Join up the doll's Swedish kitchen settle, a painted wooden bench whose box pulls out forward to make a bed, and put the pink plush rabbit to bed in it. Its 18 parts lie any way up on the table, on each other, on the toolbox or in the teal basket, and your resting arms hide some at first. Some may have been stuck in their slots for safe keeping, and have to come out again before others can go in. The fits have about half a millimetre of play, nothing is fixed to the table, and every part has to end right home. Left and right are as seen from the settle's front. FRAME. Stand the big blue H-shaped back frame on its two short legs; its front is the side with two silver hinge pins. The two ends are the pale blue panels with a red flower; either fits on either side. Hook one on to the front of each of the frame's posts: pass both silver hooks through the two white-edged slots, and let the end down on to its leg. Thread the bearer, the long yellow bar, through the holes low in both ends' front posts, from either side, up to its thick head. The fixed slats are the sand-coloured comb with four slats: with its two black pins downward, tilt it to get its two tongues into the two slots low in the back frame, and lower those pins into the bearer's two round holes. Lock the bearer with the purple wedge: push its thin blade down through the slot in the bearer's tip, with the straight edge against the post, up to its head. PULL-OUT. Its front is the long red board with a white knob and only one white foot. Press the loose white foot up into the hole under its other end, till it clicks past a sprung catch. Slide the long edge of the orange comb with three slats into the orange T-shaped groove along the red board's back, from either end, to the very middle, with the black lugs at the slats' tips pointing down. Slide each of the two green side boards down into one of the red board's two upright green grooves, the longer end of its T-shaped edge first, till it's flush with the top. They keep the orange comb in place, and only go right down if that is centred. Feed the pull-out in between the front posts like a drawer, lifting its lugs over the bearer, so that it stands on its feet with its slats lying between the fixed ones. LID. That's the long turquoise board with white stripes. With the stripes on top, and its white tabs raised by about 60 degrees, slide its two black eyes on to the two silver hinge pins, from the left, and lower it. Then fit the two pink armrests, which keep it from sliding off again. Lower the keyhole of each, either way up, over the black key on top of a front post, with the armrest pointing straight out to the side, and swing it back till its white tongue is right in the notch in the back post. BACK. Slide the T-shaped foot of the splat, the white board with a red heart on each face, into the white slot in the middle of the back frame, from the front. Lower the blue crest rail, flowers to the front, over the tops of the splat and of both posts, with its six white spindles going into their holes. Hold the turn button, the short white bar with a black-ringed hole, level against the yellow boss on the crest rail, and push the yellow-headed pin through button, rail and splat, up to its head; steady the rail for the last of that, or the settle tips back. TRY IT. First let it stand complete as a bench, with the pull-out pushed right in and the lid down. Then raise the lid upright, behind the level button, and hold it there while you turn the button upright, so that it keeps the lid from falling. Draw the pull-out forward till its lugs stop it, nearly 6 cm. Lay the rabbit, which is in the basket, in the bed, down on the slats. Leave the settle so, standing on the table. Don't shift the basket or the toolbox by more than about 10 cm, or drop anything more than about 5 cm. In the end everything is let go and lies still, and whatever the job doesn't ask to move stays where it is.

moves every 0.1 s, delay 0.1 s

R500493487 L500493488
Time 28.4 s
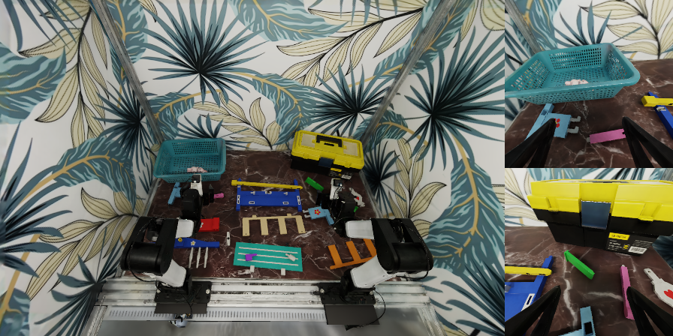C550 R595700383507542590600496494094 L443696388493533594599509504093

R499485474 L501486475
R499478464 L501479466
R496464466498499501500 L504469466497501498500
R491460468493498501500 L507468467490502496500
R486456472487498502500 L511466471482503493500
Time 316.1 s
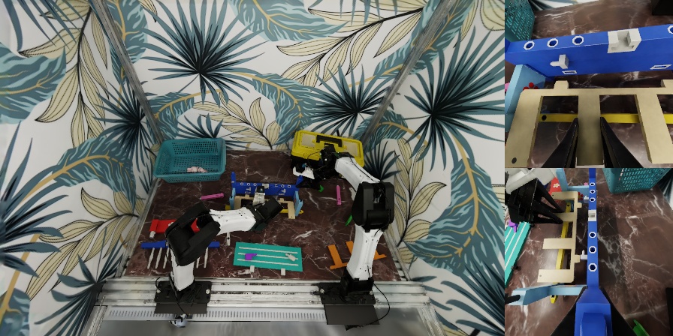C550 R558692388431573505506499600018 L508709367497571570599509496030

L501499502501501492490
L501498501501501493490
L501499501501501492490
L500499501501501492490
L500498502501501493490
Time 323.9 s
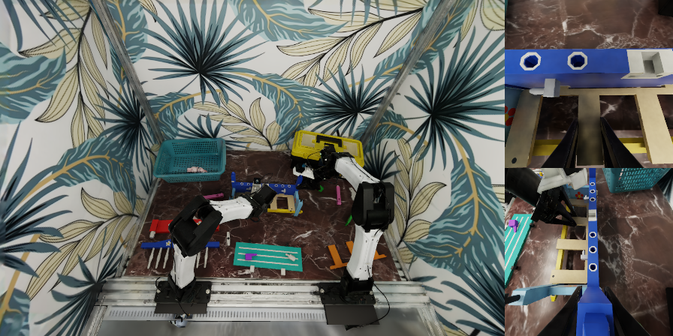C550 R558692388432573505506499600033 L509713377505579562600498495030

R520480500
R523474503
R519480501497506500500
R514489499491512500500
R510496497486516500500
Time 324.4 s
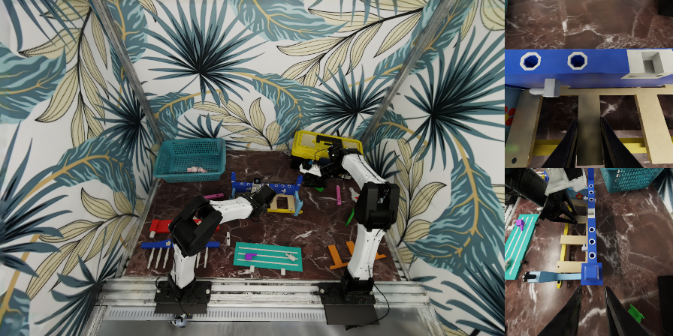C550 R565688388432573505508501600033 L509713377505579562600498495030

R510497497484520499500
R511498497483522499500
R511497498483523499500
R510493500485523499500
R510491501487523499500
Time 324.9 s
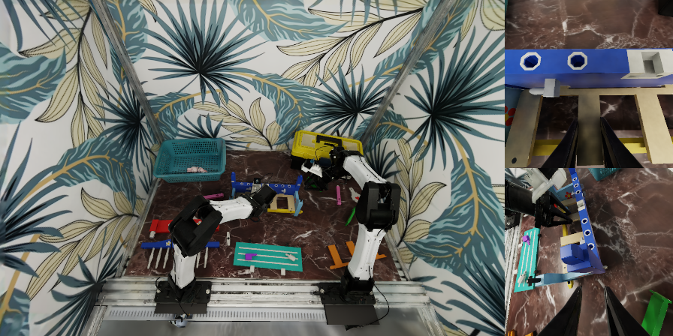C550 R568691386433575502529524592033 L509713377505579562600498495030

R509489501487523499500
R509487501488523499500
R508486502488524499500
R508487501488524498500
R507488502488524498500
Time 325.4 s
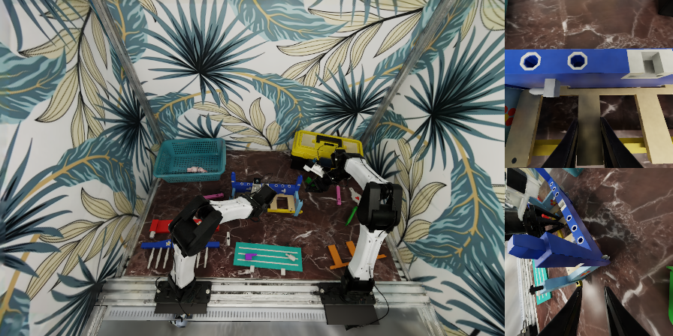C550 R570694384435576501552543574033 L509713377505579562600498495030

R507488502488524498500
R507488502488524499500
R507488502489524499500
R506488502489524499500
R506488502489524498500
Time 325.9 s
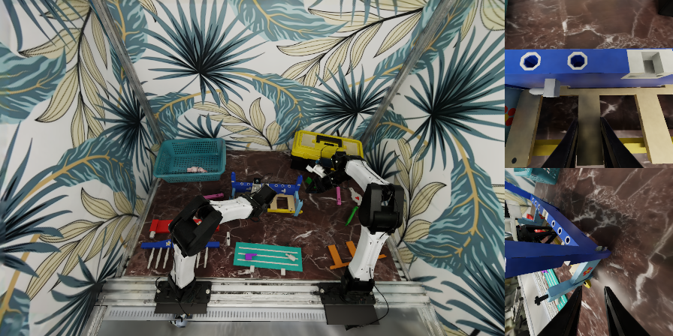C550 R571696382437578501569556547033 L509713377505579562600498495030

R504488502489523498500
R503489501489523498500
R502489501489523499500
R503489501489523499500
R503487504495517499500
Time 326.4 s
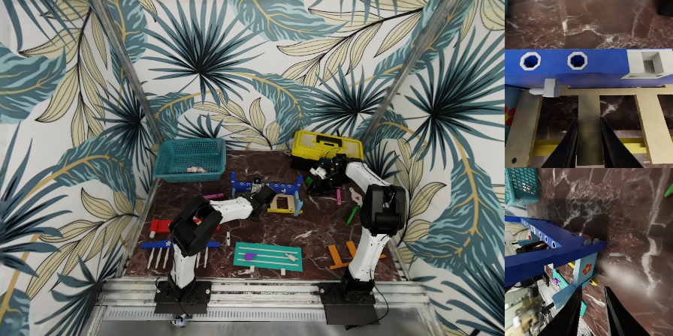C550 R572697379439579500578561514033 L509713377505579562600498495030

R502486505500511499500
R502485506504506499500
R502484507505504499500
R502484507506503499500
R502484507506502499500
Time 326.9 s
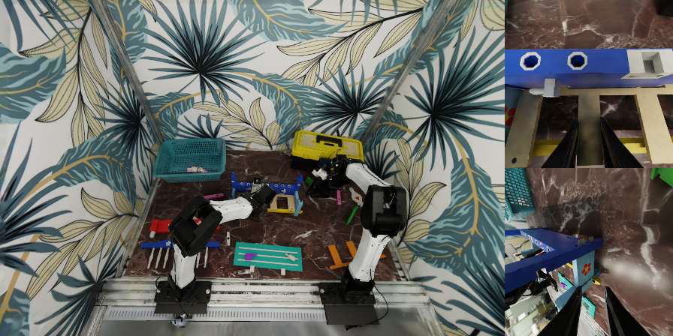C550 R572698379439579500579561500033 L509713377505579562600498495030

R502486506506501499500
R501491505504500499500
R500497503
R500499503
R500499503
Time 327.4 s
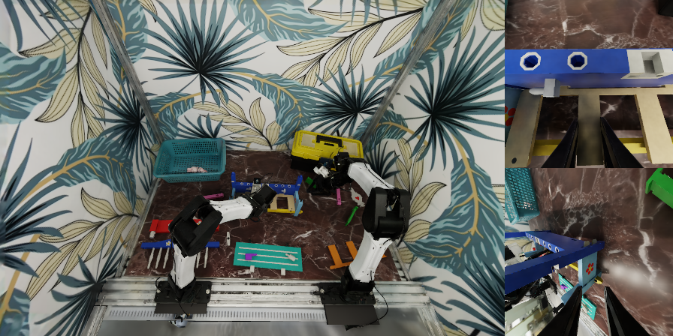C550 R573694380440580505580560502033 L509713377505579562600498495030

R500499502
R500499502
hold
R501501499496506500500
R501504496490513500500
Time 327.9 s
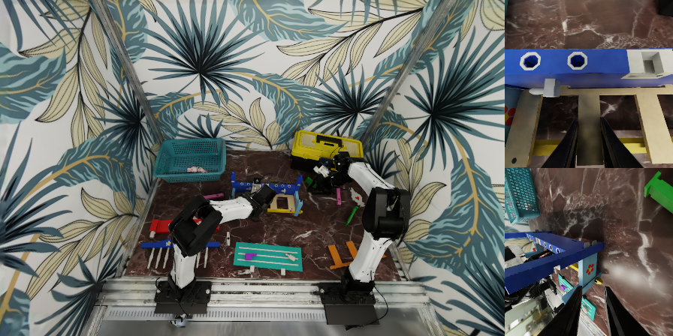C550 R573694380440580506580560502033 L509713377505579562600498495030

R501506494486518500500
R501507491484520500500
R501508489483522500500
R501508489482522500500
R501508489482523500500
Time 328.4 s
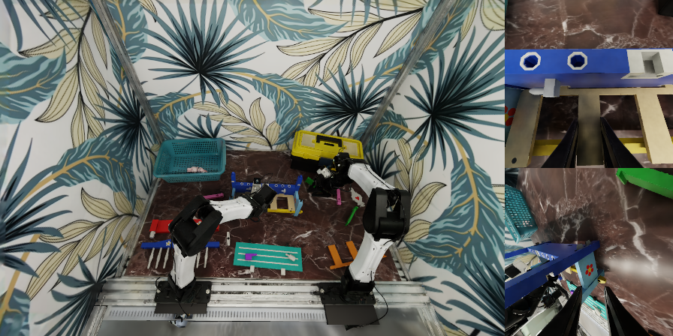C550 R573695379441581506578558476033 L509713377505579562600498495030

R500508489482523500500
R500508488482523500500
R499508489483523500500
R498508488483523499500
R498509488482523499500
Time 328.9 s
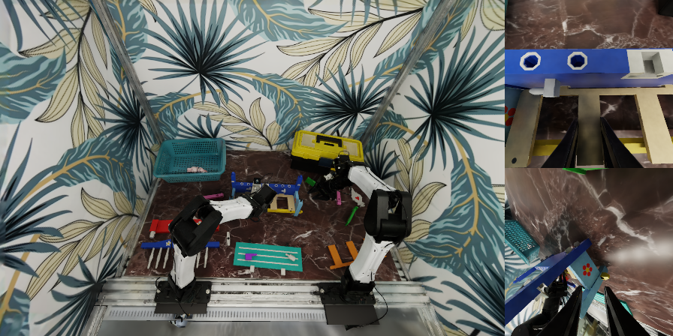C550 R574697377443582506566550445033 L509713377505579562600498495030

R497508488483523499500
R498509488483523499500
R498509486482523499500
R497509487482523499500
R497509487482523499500
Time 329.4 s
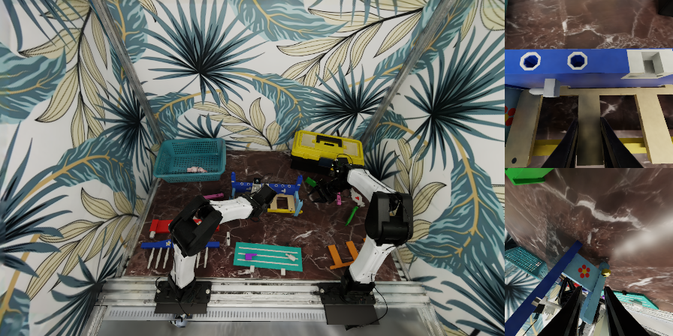C550 R573699374445583506548537420033 L509713377505579562600498495030

R496510486483523499500
R496510485483523499500
R495510485483524499500
R495509486483523499500
R495509486484521499500
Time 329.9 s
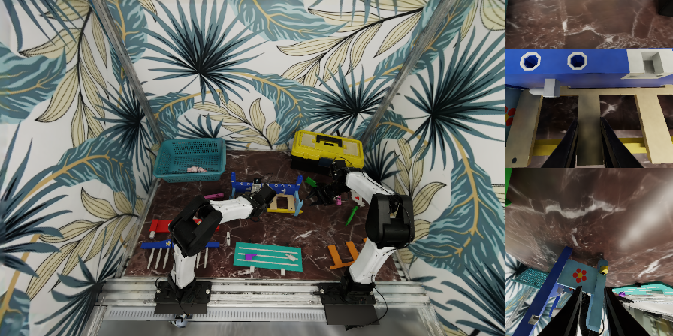C550 R572701371446584505524520405033 L509713377505579562600498495030

R496508487487517498500
R496509487487516498500
R496509487488516498500
R496509486487516498500
R497508487490512499500
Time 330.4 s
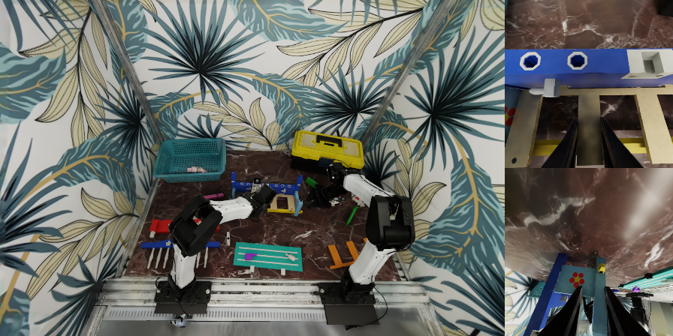C550 R570702369447585504503507400033 L509713377505579562600498495030

R499506490493507499500
R500505491495504499500
R500505491496502499500
R500505491497501499500
R500505491497500499500
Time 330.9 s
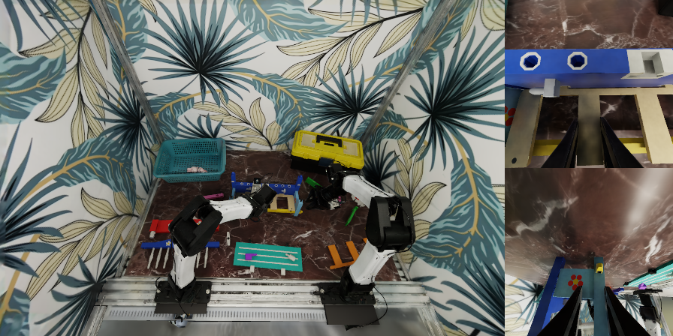C550 R569703368448585504495501400033 L509713377505579562600498495030

R500504493
R500503495
R500502496
R500502497
hold
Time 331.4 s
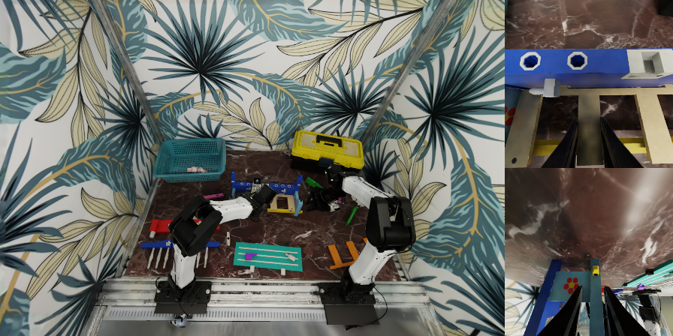C550 R569704366448586502495500400033 L509713377505579562600498495030

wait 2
R496508499
R492515499
R490520499500501500500
R493516503
R495515506
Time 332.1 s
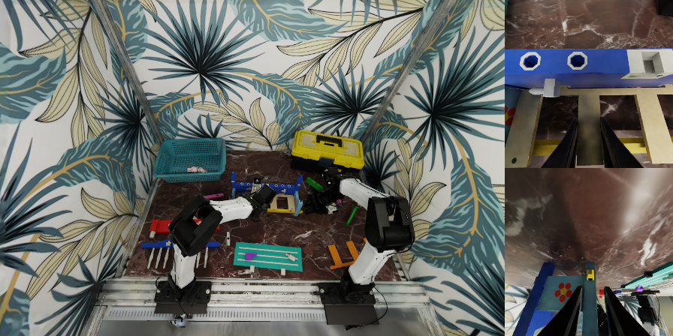C550 R567707364448586500496498400033 L509713377505579562600498495030

R496514507
R496515505
R495516503
R496517504
R497516503
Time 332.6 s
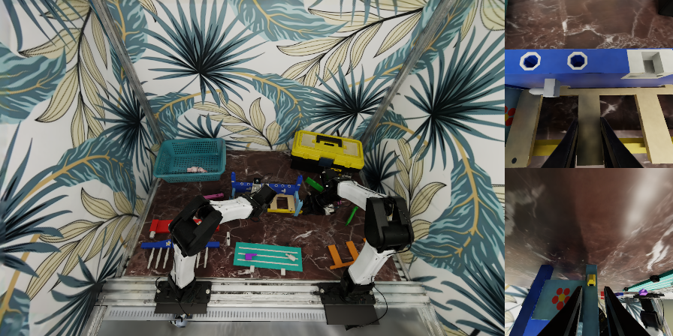C550 R565710364448586503495500400033 L509713377505579562600498495030

R497516503
R497516502
R497514502
R499513502
R500511503
